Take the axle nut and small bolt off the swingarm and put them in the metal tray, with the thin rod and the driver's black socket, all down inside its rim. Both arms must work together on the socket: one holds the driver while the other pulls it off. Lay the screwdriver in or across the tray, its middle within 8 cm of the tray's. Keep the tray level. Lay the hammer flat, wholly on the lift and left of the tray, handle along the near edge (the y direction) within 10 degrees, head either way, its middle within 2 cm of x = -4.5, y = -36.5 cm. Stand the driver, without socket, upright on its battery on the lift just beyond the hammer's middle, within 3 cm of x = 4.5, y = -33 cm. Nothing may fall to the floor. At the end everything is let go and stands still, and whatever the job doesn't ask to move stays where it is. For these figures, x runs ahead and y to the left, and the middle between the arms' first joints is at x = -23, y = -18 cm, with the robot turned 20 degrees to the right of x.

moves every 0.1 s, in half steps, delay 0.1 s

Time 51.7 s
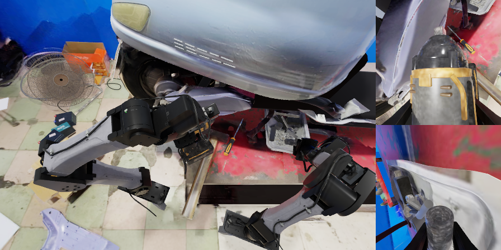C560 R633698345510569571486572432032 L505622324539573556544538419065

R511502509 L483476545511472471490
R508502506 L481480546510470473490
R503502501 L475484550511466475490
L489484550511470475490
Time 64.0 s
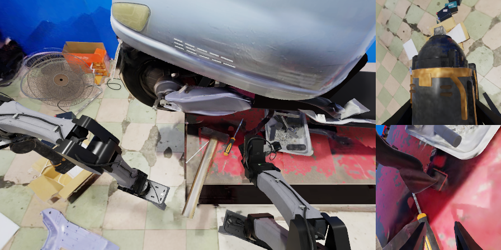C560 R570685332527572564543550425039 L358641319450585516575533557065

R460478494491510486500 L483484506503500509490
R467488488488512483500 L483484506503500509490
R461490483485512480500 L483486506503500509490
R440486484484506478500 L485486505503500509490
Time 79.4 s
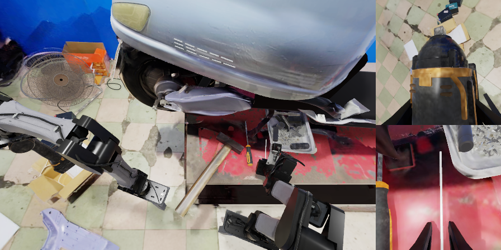C560 R592702323518573566597499475024 L358640319449585516574534557065

R516490518516496492500 L485490505503500508490
R518490515516498491500 L487490504501500508490
R516494511513500489500 L487490504503500508490
R517494507509502489500 L486490502503500508490
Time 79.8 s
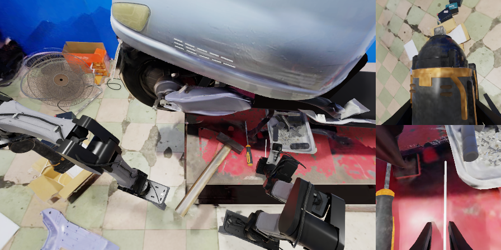C560 R592702326514567573598503479024 L358640319449585516574534557065

R518494503503504491500 L486490502501500508490
R518494496499504492500 L487490504503500508490
R517494494499506492500 L487490504503500508490
R517496494499506492500 L486490502503500508490
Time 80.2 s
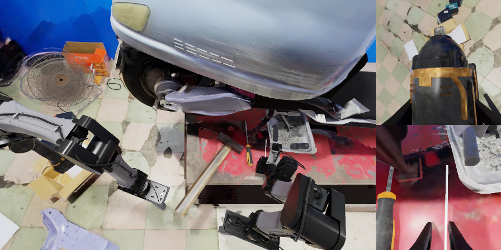C560 R592702327513564576598504480024 L358640319449585516574534557065

R517496494499506492500 L487490504503500508490
R518496496499506492500 L485490505503500508490
R516496497497506492500 L487490504503500508490
R514494498497504492500 L487490504503500508490
R514496498497504492500 L485490505503500508490
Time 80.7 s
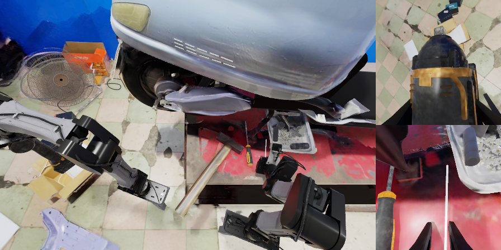C560 R592702327513564576598503481024 L358640319449585516574534557065

R514496498498506494500 L485490505503500508490
R512496498498506494500 L487490504503500508490
R512496498499506496500 L485490505503500508490
R510496499 L485490505503500508490
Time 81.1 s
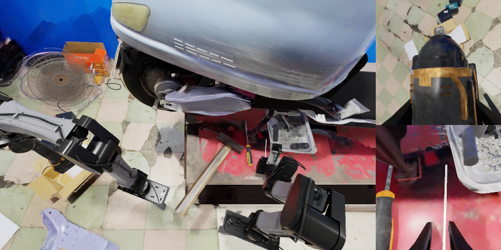C560 R593702326514564575598502480024 L358640319449585516574534557065

R506496500 L485490505501500508490
R505496503 L487490504503500508490
R503496503 L486490502503500508490
R501496504 L486490502503500508490
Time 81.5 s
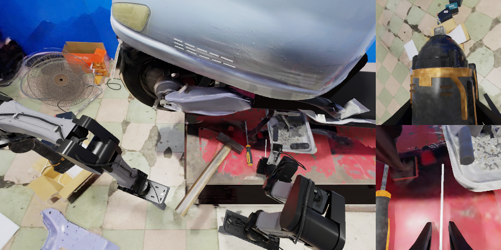C560 R593702326516565574598500479024 L358640319449585516574534557065

R501496504 L485490505503500508490
R501496504 L487490504503502508490
R501496504 L487490504503500508490
R501496504 L485490505503500508490
R501496504 L485490505503500508490
R501496504 L487490504501500508490
R501498504 L487490504501500508490
R501498504502500499476 L487490504503500508490
R501496504502500499476 L486490502503500508490
R501496504502498499492 L486490502503500508490
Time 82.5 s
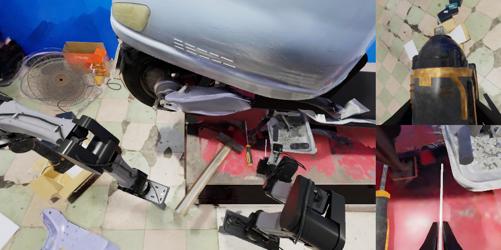C560 R594702326516565574598500478006 L358640319449585516574534557065

R499498504 L485490505503500508490
R499498504 L485490505503500508490
R499496504 L485490505503500508490
R497474503 L487490504503500508490
R495452504 L487490504503500508490
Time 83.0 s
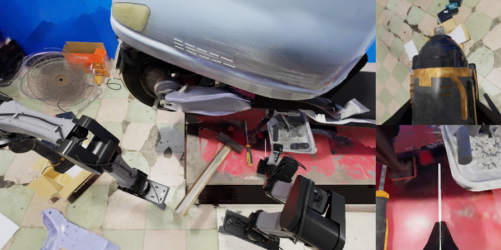C560 R594702326517565574597500478003 L358640319449585516574534557065

R498430507 L487490504503500508490
R504414513506496498498 L487490504503500508490
R513408525511496496498 L487490504503500508490
R515414527513496496498 L487490504503500508490
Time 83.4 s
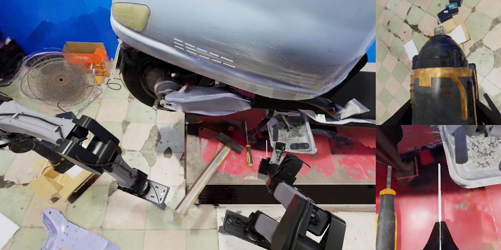C560 R594696324516569570597501476003 L358640319449585516574534557065

R508438523511494496498 L485490505503500508490
R502452525513492496498 L485488505503500508490
R501456527516492492498 L485488505501500508490
R504452532520492491498 L485488505503500508490
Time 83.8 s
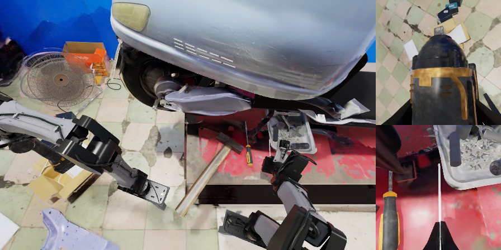C560 R595693322516572567597502475003 L358640319449585516574534557065

R507446535522492489498 L484488503503500508490
R508446537523492488498 L484488503503500508490
R507448535522492491498 L485488505503500508490
R504458532518494492498 L485488505503502508490
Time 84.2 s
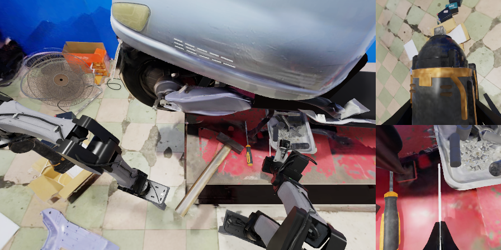C560 R595691323516571568597501475003 L358640319449585516574534557065

R502466527517494494498 L485488505503500508490
R502476520513496496498 L485488505503500508490
R502484512509498497498 L485488505503500508490
R500492506 L487488504501500508490
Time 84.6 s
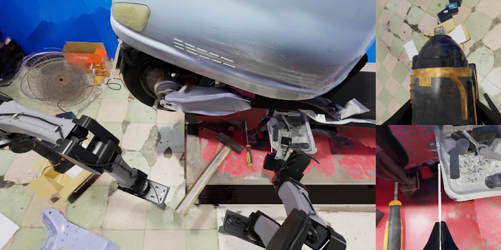C560 R596687326517566573597501477003 L358640319449585516574534557065

L487488504503500508490
L487488504503500508490
R499504498 L486488502503500508490
R499506496 L487488504503500508490
